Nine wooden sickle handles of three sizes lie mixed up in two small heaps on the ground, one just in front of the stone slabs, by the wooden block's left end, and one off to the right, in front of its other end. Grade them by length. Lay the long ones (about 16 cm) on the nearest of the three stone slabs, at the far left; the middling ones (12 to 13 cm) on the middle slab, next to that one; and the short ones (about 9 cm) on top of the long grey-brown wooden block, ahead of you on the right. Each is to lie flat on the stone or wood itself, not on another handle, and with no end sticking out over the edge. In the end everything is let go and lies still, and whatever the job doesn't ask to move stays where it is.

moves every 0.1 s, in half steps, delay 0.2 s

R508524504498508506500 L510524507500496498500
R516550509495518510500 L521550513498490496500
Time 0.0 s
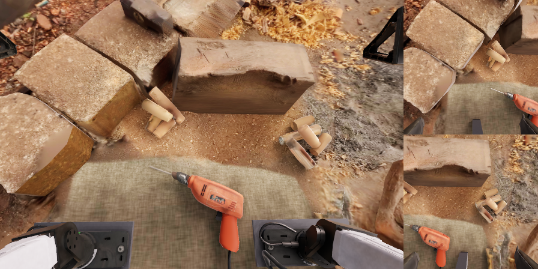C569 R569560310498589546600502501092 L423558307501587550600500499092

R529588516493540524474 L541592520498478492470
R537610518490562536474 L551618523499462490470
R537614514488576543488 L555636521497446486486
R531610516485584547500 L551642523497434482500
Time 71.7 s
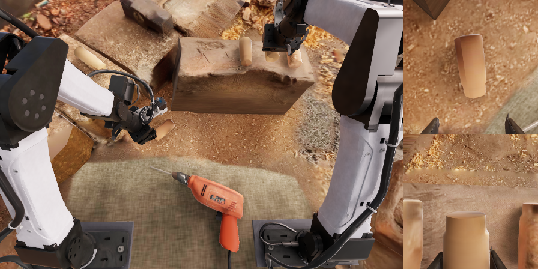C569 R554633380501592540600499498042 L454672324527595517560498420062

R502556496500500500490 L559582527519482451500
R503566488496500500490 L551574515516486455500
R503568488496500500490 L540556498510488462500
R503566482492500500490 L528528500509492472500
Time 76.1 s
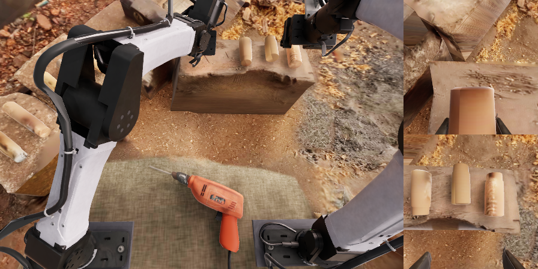C569 R561610362501589546600500498068 L496634383501575566600501497041

L502494500
L502494500
L500494500
L502494500
L500494500
L500494500
L502494500
L502494500
L502510504496500500490
L504526508492500500490
L505536510492500500490
L506564508488502499490
L498594498480502503490
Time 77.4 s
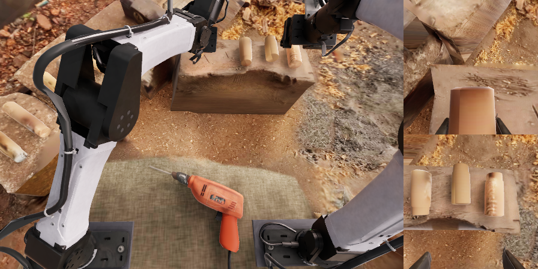C569 R561610362501589546600500498068 L497629385503574568600499497041

L496604492478502505490
L496584492482502503490
L496562494488500501490
L496548496492500502522
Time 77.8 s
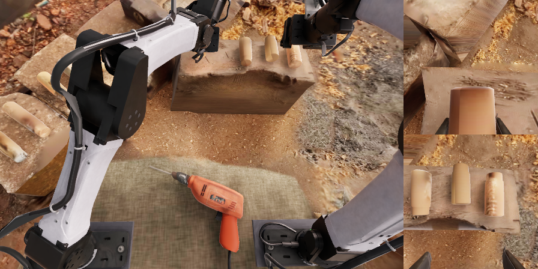C569 R561610362501589546600500498068 L499636385503577563600500496041

L494548496492500502522
L494550496490500503516
L494550496490500503500
L493498486494500502500
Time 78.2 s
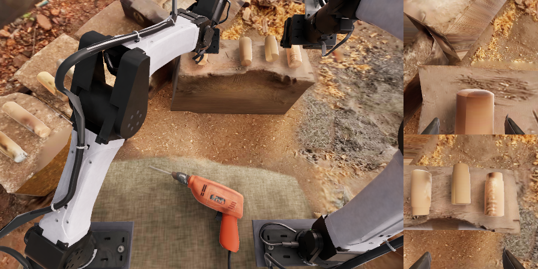C569 R561610362501589546600500498068 L499635386503577564600499496062

L493440478498500500500
L484408459498500500500
L481378445500500498500
L472356428504500496506
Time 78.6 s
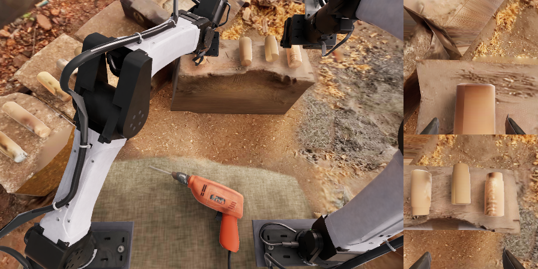C569 R561610362501589546600500498068 L497637382501581559600502496062

L461358414504500496506
L462390422
L471418438
L484458461
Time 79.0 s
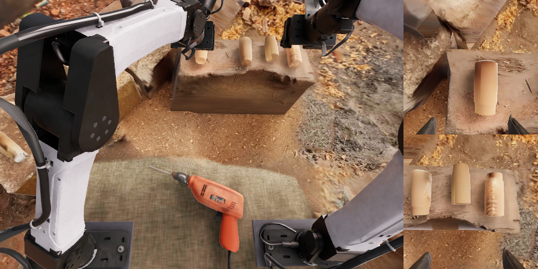C569 R561610362501589546600500498068 L491616372502580561600501497068

L490484471
L493492480
L495488482
L495486484
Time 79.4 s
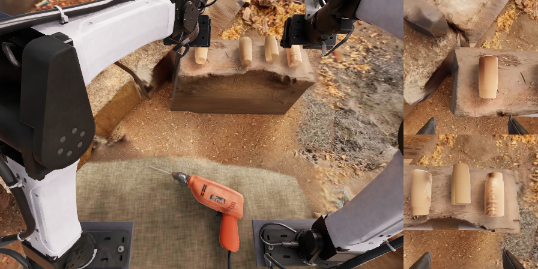C569 R561610362501589546600500498068 L490613369502579561600501497068

L497486484
L499484488
L500482494
L502490496
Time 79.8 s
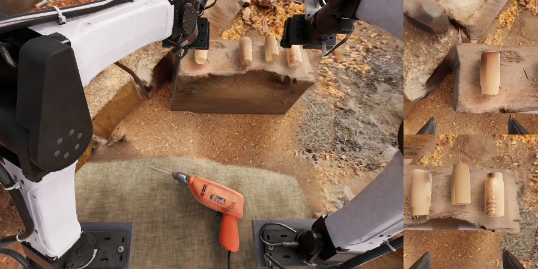C569 R561610362501589546600500498068 L489612367501580560600501497068

hold
L502506498
L502506498
L502504498
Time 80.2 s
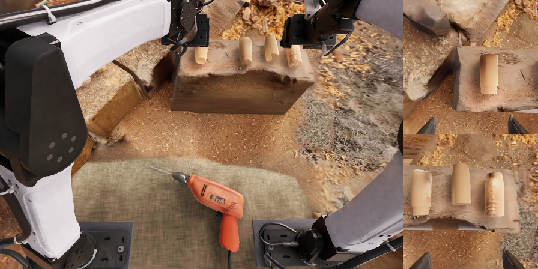C569 R561610362501589546600500498068 L489610367502579561600500497068

L502504498
hold
hold
hold
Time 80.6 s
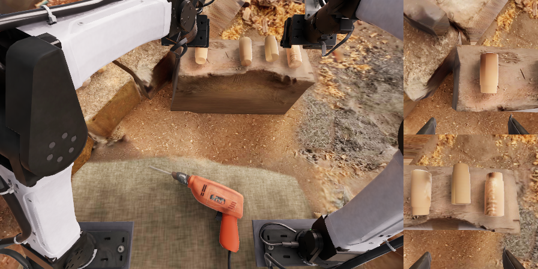C569 R561610362501589546600500498068 L489610367502579561600500496068

hold
hold
hold
hold
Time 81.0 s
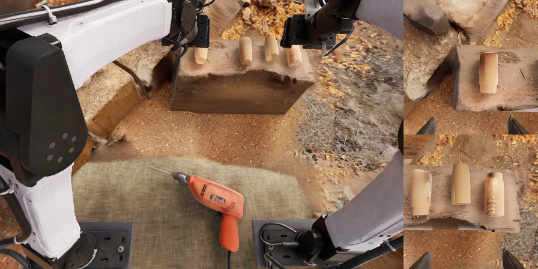C569 R561610362501589546600500498068 L489610367502579561600500496068

hold
hold
hold
hold
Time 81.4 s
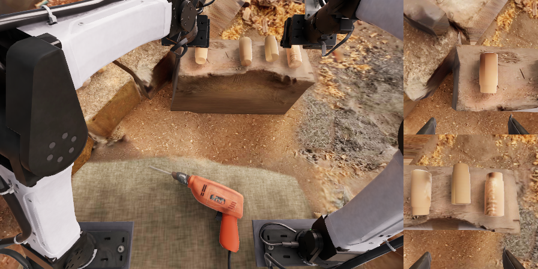C569 R561610362501589546600500498068 L489610367502579561600500496068

done
